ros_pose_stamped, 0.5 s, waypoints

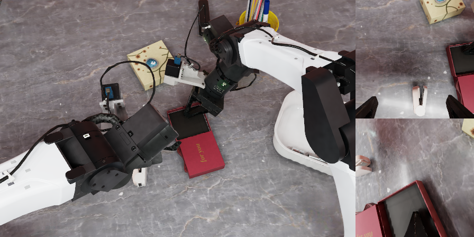R 350 1 24, -28 58 -76, 90 -12 -42, 0. L 235 130 118, 54 10 -83, 17 -99 -1, 93. Camera -7 10 710, 45 2 -90, 1 -100 -2
right_pose: {position: {x: 0.3495, y: 0.0014, z: 0.0240}, orientation: {x: -0.745, y: -0.572, z: -0.073, w: 0.336}}
right_gripper: {position: 0.0000}
left_pose: {position: {x: 0.2355, y: 0.1296, z: 0.1181}, orientation: {x: -0.954, y: -0.078, z: -0.288, w: 0.031}}
left_gripper: {position: 0.0930}

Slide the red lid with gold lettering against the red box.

right_pose: {position: {x: 0.3561, y: -0.0209, z: 0.1293}, orientation: {x: -0.756, y: -0.550, z: -0.089, w: 0.344}}
left_pose: {position: {x: 0.2546, y: 0.1705, z: 0.0999}, orientation: {x: -0.945, y: 0.001, z: -0.328, w: -0.003}}
left_gripper: {position: 0.0936}
